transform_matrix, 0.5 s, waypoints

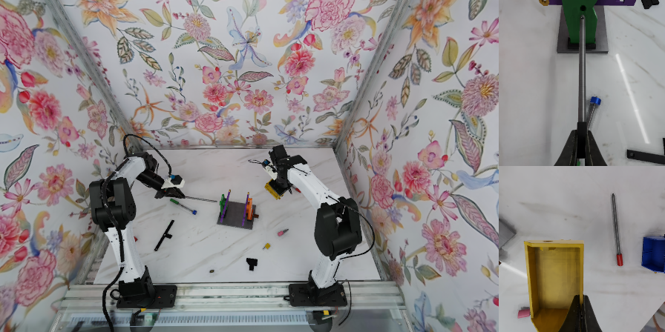R 382 -202 146, 31 -6 -95, 59 -77 24, 3. L 370 241 103, -13 -69 -71, -98 18 0, 9. Camera -120 -61 901, 64 0 -77, -1 -100 0
right matrix: 0.744 0.594 0.307 0.382 0.638 -0.768 -0.060 -0.202 0.200 0.240 -0.950 0.146; gripper: 0.003
left matrix: -0.122 -0.985 -0.126 0.370 -0.701 0.175 -0.691 0.241 0.703 0.004 -0.712 0.103; gripper: 0.009

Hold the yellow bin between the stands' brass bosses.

right matrix: 0.303 0.937 0.172 0.356 0.925 -0.333 0.184 -0.069 0.230 0.103 -0.968 0.198; gripper: 0.000
left matrix: -0.123 -0.985 -0.124 0.369 -0.700 0.175 -0.693 0.240 0.704 0.002 -0.710 0.104; gripper: 0.000
